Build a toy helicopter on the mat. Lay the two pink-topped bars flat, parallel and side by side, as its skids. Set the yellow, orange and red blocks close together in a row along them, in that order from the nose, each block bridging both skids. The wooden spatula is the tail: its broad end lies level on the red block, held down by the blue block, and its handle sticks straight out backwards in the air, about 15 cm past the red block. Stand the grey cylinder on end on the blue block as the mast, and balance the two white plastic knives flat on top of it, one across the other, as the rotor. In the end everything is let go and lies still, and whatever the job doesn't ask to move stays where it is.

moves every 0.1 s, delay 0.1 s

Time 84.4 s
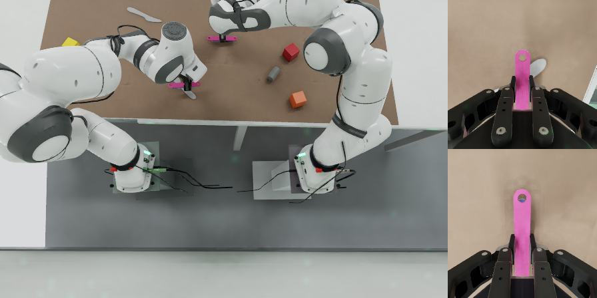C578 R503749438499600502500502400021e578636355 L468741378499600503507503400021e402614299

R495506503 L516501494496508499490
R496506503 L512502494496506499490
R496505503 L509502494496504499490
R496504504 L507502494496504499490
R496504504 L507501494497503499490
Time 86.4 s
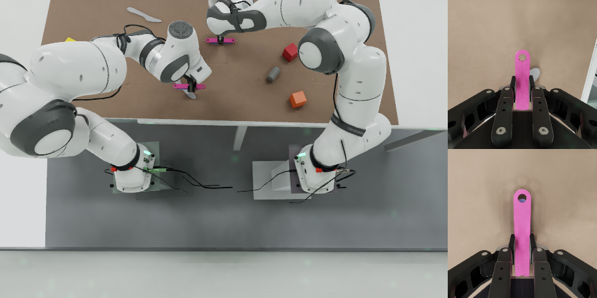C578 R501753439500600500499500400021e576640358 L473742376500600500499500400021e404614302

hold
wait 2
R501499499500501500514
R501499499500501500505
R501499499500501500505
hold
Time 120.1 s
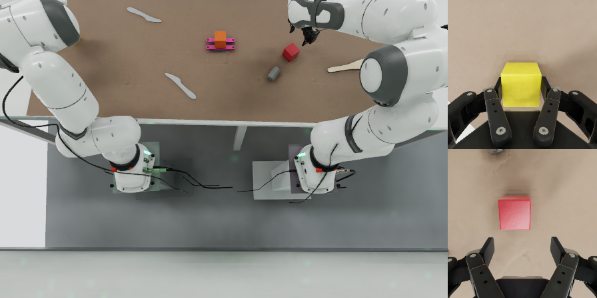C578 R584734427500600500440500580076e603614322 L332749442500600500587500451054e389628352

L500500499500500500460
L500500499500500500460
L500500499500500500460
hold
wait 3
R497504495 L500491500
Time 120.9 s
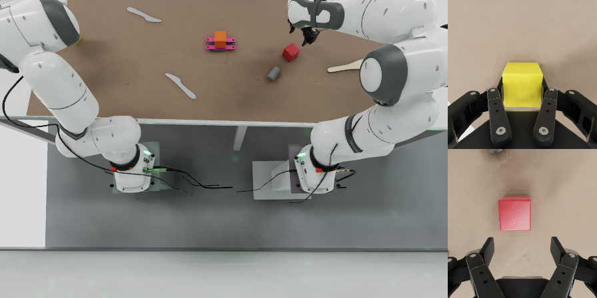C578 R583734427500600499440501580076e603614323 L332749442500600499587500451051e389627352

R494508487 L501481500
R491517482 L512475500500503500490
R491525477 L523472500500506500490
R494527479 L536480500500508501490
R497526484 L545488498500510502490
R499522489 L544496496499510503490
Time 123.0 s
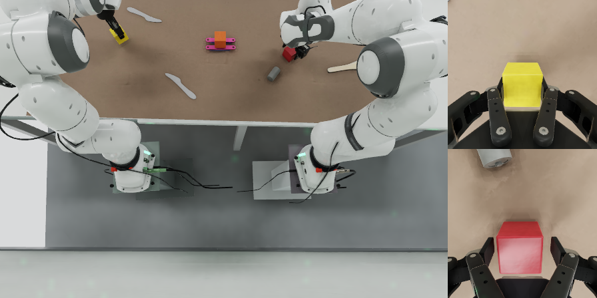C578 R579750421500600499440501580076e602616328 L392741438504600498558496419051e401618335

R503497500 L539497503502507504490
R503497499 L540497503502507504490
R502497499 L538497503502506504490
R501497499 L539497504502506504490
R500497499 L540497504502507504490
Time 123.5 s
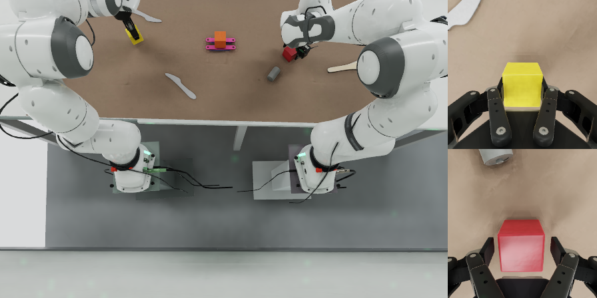C578 R580750421500600499440501580076e603615328 L409740437504600498548496412051e404617333

R500498498 L538498504502506504490
L539497504502507504490
L541497505503507504490
L538497505503506504490
L540497507503506504490
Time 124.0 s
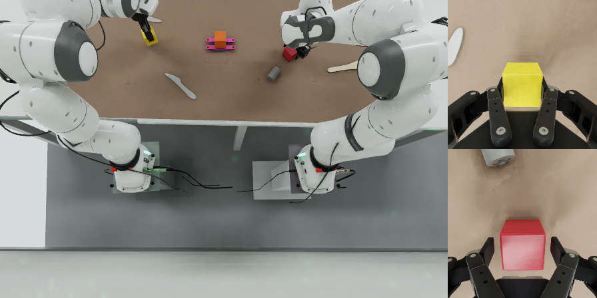C578 R580749421500600500440500580076e602615327 L425740435503600498536496407051e407617333

L542497508503507504490
L540496509503506503490
L542497511503506503490
L544497513502507503490
L542499514502506503490
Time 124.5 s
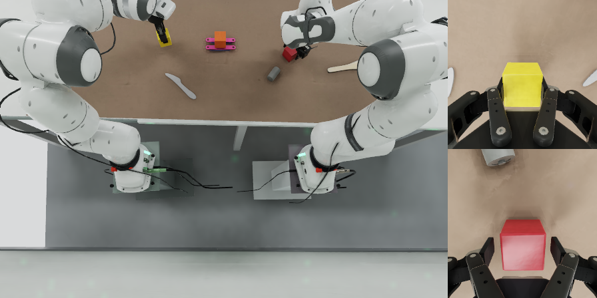C578 R580749420500600500440500580076e602615327 L441739433503600498525498403051e410617332

L544501514502507503490
L546503514501507503490
L544504514501506503490
L546505515500506503490
L548505515500507504490
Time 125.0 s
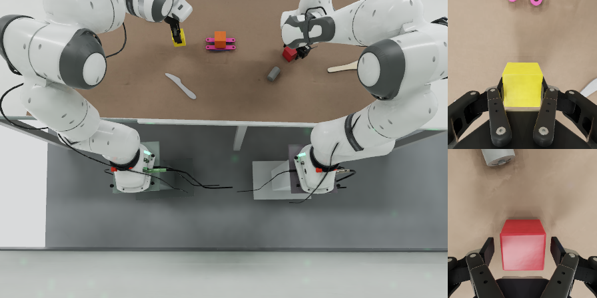C578 R580749420500600500440500580076e602615327 L457737431503600500513499401051e413618333

L546505515500506504490
L548505515500506503490
L547506515500506503490
L540506515501504503490
L536510516501503503490
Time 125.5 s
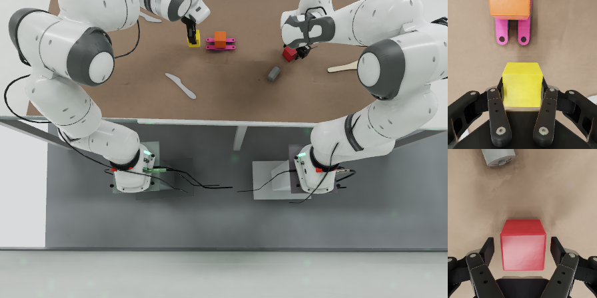C578 R580749420500600500440501580076e602615327 L474737430502600499501499400051e417620338

L530512516
L525513515
L521513515
L519513515501498503490
L517512515501498502490
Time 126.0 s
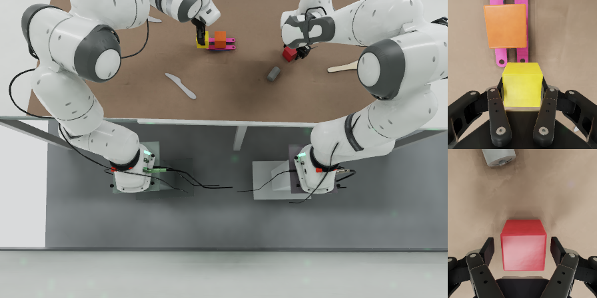C578 R580750420500600499440501580076e602615327 L482740431502600499497499400051e419622342

L514511514501498502490
L513511514501498502490
L513512514502497502490
L512511514502497502490
L513511515502497502490
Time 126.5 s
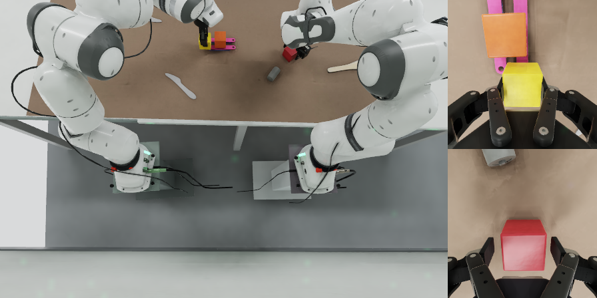C578 R580750420500600499440501580076e602615327 L484742430502600498497498400051e421623344

L513512515502497502490
L512510516502497502490
L511509516503497502490
L510508516503498502490
L509507515503498502490
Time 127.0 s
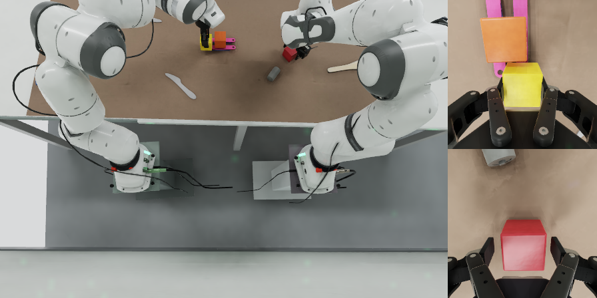C578 R580749420500600499440501580076e602615327 L485743430501600498497498400051e421624345

L509507515503497501490
L509507515503497501490
L508506513502498501490
L506505509
L503503505
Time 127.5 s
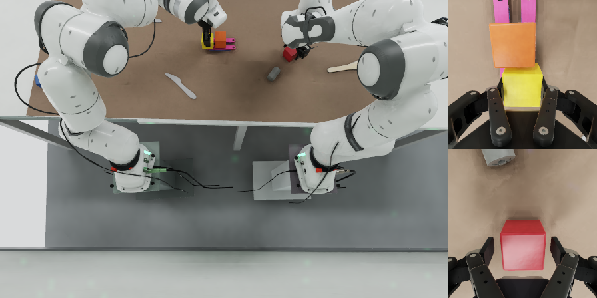C578 R580749420500600499440501580076e602615327 L487744433500600500498500400051e422625347

L500500502
L498499500
L497499498
L497499498
L497499498
L498499498
L498499498
L498499498
L498499498
L498499498
R500501501500499500460 L498499498500500500520
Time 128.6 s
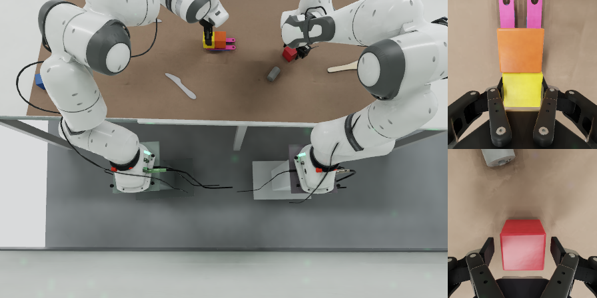C578 R580749420500600499440501580076e602615327 L488745435500600500499500400051e423626349

R500501501500499500460 L498499498500500500520
R500501501500499500460 L498499498500500500520
R500501501500499500460 L498499498500500500513
R500502500500499500460 L499499497
R500501500500499500460 L500499497
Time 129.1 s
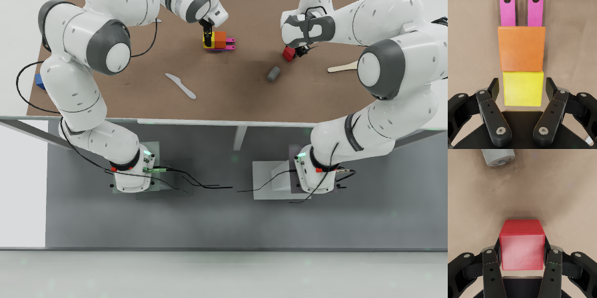C578 R580749421500600499440501580051e602615327 L488745435500600500499500400070e423626349

R500501500500500500460 L500498498
L500498498
L500498499
hold
hold
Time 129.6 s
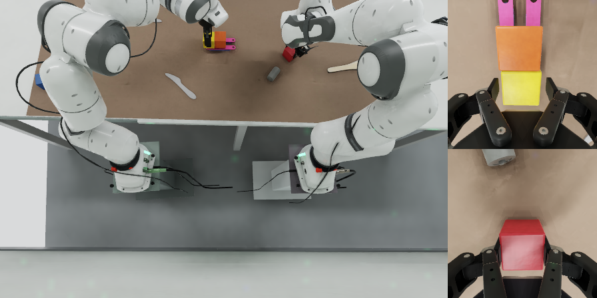C578 R580749421500600499440501580051e602615327 L488745434500600500499500400070e423626348

R500491500 L500490500
R500482500 L500481500
R494475501500504500490 L499467499
R489469501501508500490 L498456498
R490471499501509500490 L499461499
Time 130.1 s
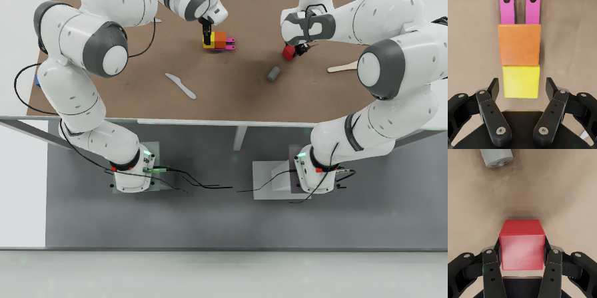C578 R579747421500600498441501580051e602615327 L487740434499600501499501400070e422624345

R484474497502514499490 L488469495498499498500
R480477496501519499490 L476480492497499496500
R481481496501517499490 L475490492497499495500
R480482497501517499490 L466497489497499495500
R479483497501518499490 L462499486498499494500
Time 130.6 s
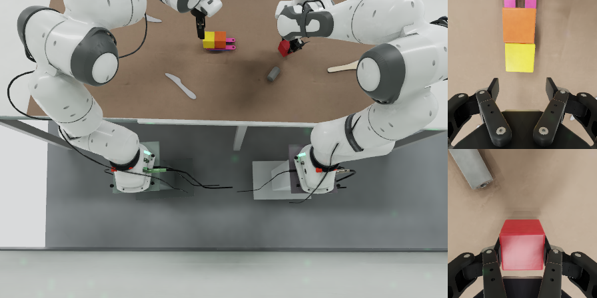C578 R573742422499600499454501589051e601615325 L480729433499600501501501400070e418620338

R480484497501519499490 L463500485499500494500
R478484498501519499490 L460500485500500493500
R477485499501520499490 L459500484500500493500
R478485499501519499490 L461500486501500494500
R479487500501518498490 L461500486501499494500
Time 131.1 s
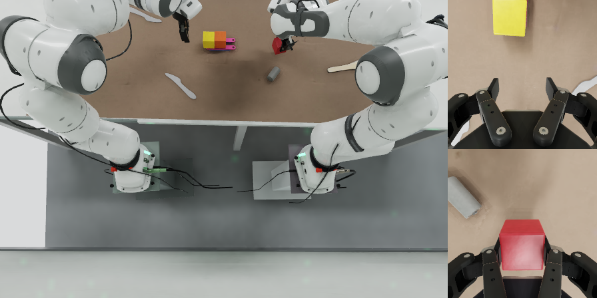C578 R565738423499600499475500597051e600615325 L464730428503600499504499400070e413617330

R481488500501517498490 L461499486501499493500
R483490501500515498490 L463499487501500493500
R486491502500513498490 L461499487502500493500
R488493502501512498490 L460499488502500494500
R489494503501511498490 L463499488502499494500
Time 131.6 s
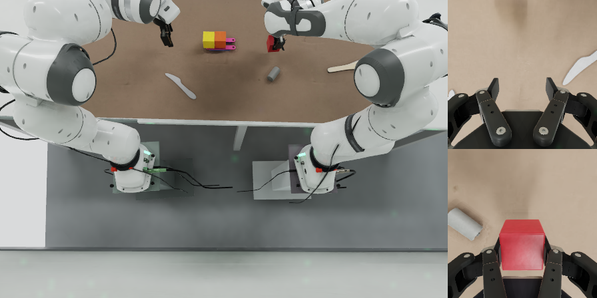C578 R558735422498600499493501600051e599615324 L447731424508600499506499400070e409614321

R493496502501507498490 L463498488502499494500
R496497502501505498490 L462498489502499493500
R499497502500503497490 L464497490502500494500
R499497502500502497490 L462497490502500494500
R499497502501502497490 L461497490503500494500
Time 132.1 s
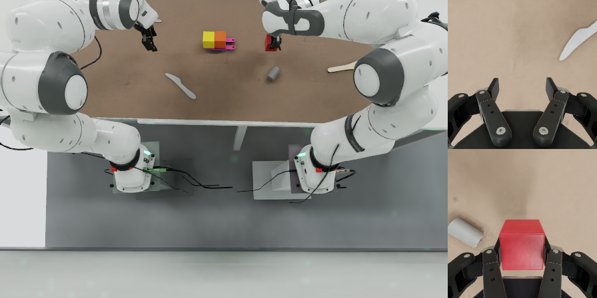C578 R556735423498600499499501600051e599615325 L431731419512599499509498400070e405613313

R499497502501502497490 L463497490503499494500
R500498501 L462497490503499494505
L461497490503499494505
R502499501 L464497491503500494505
R502500501 L462496491503500494500
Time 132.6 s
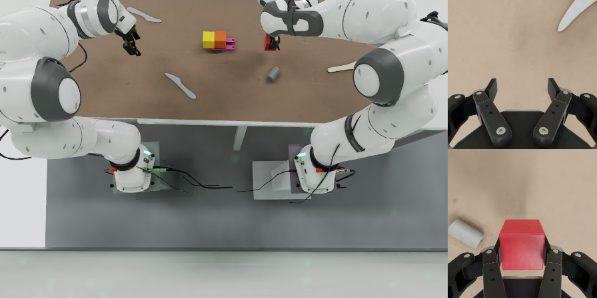C578 R555734423500600500501500600051e599615325 L414732414516599501512499401075e402613307

R502500501 L461496490502499494500
L463495491502499494500
L462495490502499494500
L461495490502500494500
L463495490502500494500
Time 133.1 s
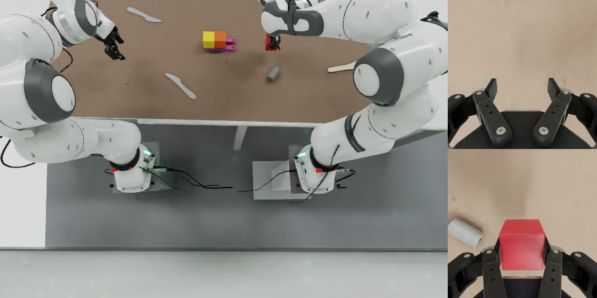C578 R556734423500600500501500600051e599615325 L398733410520598502515499401075e400613304

L462495490503500494500
L461494490503499494500
L462494491503499494500
L461494491503499494500
L459493492503499494500
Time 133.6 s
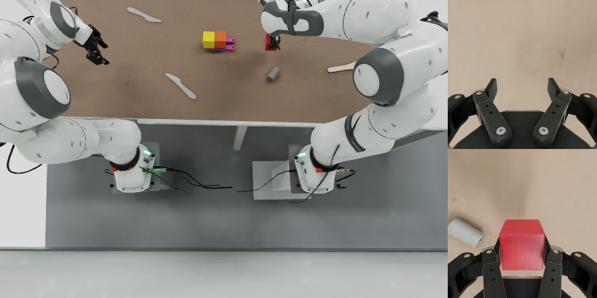C578 R556734423500600500501500600051e599615325 L382734405525597503517499401075e398614302

L460493494503500494500
L458492495503500495500
L455492497502499495500
L456494498502499495500
L453496499501499495500
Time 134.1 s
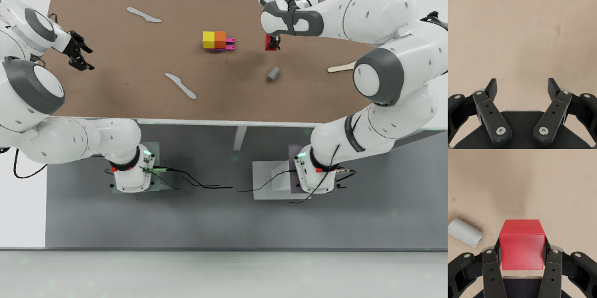C578 R556734423500600500501500600051e599615325 L368733400530595506520500402075e396614301

L450499499501500495500
L450500500501500496500
L448501500501500496500
L447501500500499496500
L449501500500499496500
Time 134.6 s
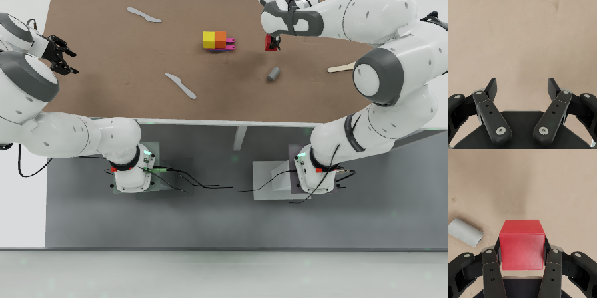C578 R556734423500600500501500600051e599615325 L353733395534594508522501402075e393614305

L447501500500500496500
L445502499501500496500
L446502500501500496500
L449502500501500497500
L455502502
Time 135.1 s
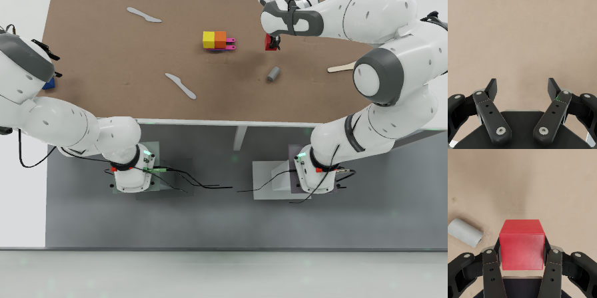C578 R556734423500600500501500600051e599615325 L337733391539592510525500403075e390615313

L461502503500501498500
L466502505
L472502506501501498500
L475502506
L477501506
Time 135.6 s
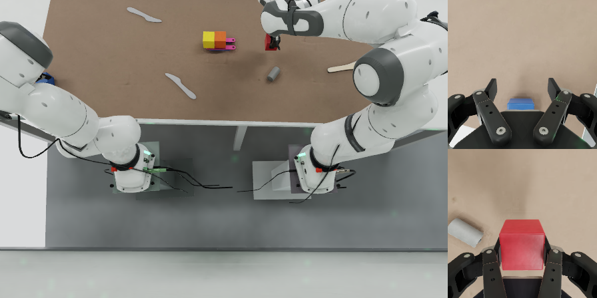C578 R556734423500600500501500600051e599615325 L327733389540591510526499403075e388616321

L478501506
L479500506501501498500
L479501506
L478501506
L481502507
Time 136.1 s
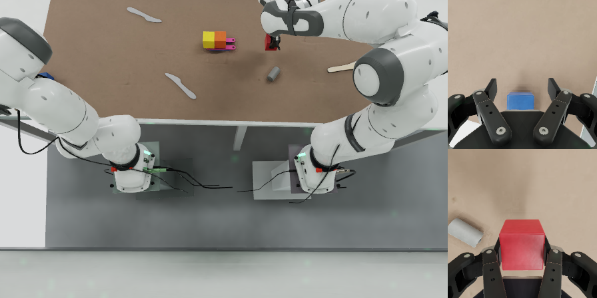C578 R556734423500600500501500600051e599615325 L324733388541591510527499404075e386617324

L484502508
L487502509
L488501509
L488501509
L489501507
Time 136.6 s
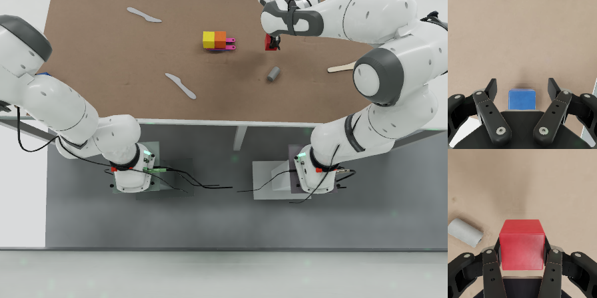C578 R556734423500600500501500600051e599615325 L322733389542590511527499404075e385617326

L492503504
L496503503
L499502502
hold
L502498500
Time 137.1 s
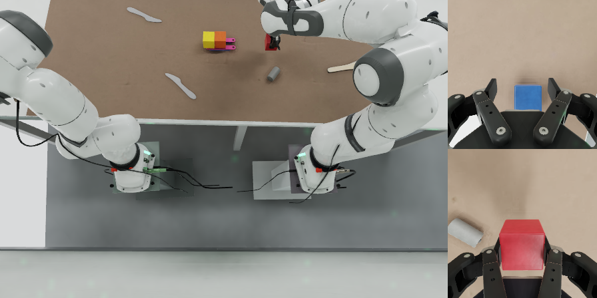C578 R556734423500600500501500600051e599615325 L319734390542590510525499403075e384619331

L502497499
L502497499
L502497499
L502497500
L502497500
L502497500
L502497500
R490501503 L496502495
R481503505 L490507491
R467505509 L486515488
R456508511 L485523487
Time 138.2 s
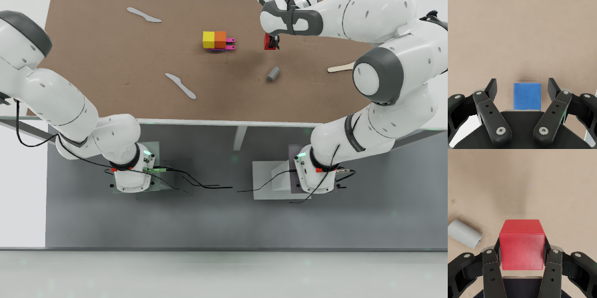C578 R554734424500600500500500600051e598616327 L317734389542590511525500403075e383619331

R456508511 L486527489
R454509512 L489531493
R454509514 L491532496
R455508514 L491531499
R452508514 L492530499
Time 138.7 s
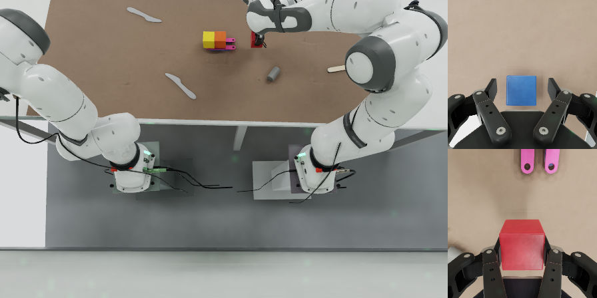C578 R539736428500600500499500600051e596619336 L315739386543589512526501403075e381620333

R452509513 L492528499
R456508511 L493525499
R461510509 L493523499
R466510507 L493522499
R473510505 L493520498e491506507
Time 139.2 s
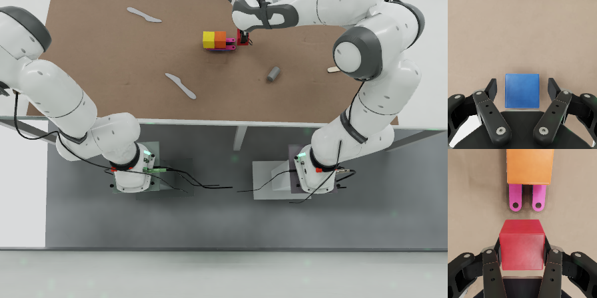C578 R525739433500600500499500600051e592625346 L315744386543589512525500403075e380622337

R477509503 L494518498e492505505
R481509501 L494515497
R483507500 L494513496
R487505499 L495512496
R488505499 L495512496
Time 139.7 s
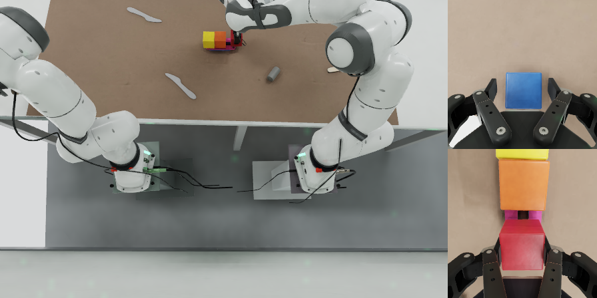C578 R518743434500600499499501600051e589628351 L314746387543589513526501403075e378623337

R489506499 L496511496
R490506499 L498509496
R490506499 L499506497
R490506500 L499502498
R490505500
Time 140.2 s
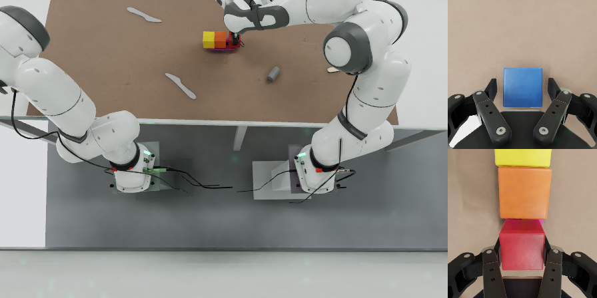C578 R517745434501600499499501600051e588630352 L313750386542590511526500403075e378624339

R491503500 L500498500
R492502500 L500498500
R493501500 L500497500
R494501500 L500498500
R494501500 L500498500
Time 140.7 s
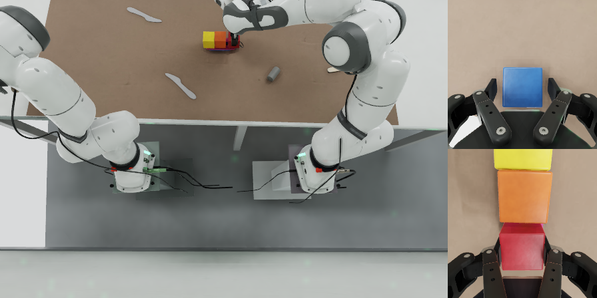C578 R516745434501600498500502600051e588630353 L313750386542590511526500403075e378624339

R494501500 L500498500
R495501501 L500498500
R497501501 L500497500
R498500502 L500497500
L500497501
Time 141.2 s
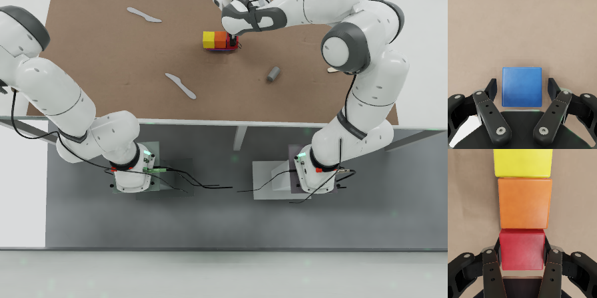C578 R515745434501600499501501600051e587630353 L313750386542590510525499403075e378624339

L500498501
L501498500
L501498500e499498495
L501498500
hold
hold
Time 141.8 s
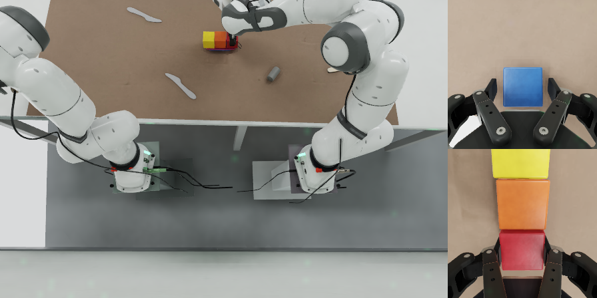C578 R514745434500600500501500600051e587631353 L313749386542590510524500403075e377624339

hold
hold
hold
hold
hold
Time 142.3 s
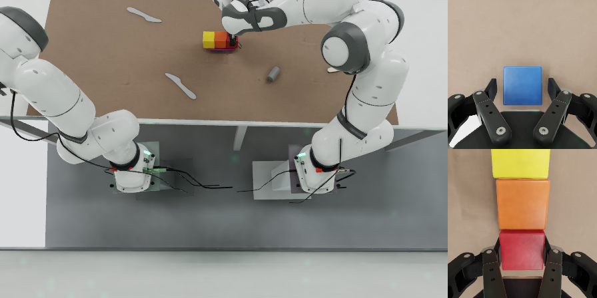C578 R514745434500600500501500600051e587631353 L313749386542590511525500403075e377623338

R501500500500500500520 L501501500500499500460
R501500500500500500520 L501501499500499500460
R501500500500500500520 L501501499500500500460
R501500499500500500513 L501501499501500500460
L501501500500500500460
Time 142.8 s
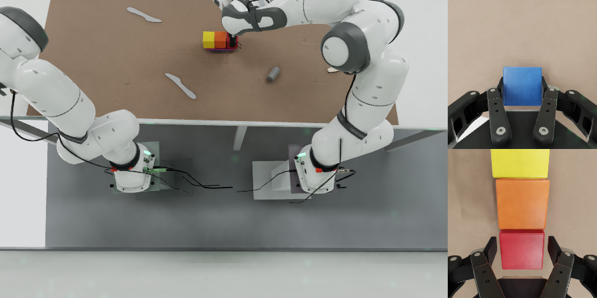C578 R514745434500600500501500600070e587631353 L313749386542590511526500403051e377623338

L501501500500500500460
L501501500501500500460
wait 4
R501490499 L501491500
R501480499 L502481500
R504466498 L513474503
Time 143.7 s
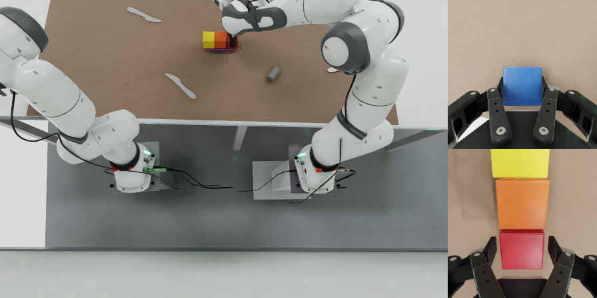C578 R514745434500600500501500600070e588630353 L313749386542590511526500403051e378623337

R508453496 L526468506500501499490
R521459488499499500500 L540472508499502499490
R531469482498497501500 L549477511
R537481477497497501500 L549484510499502499490
R545492473496497500500 L548488509
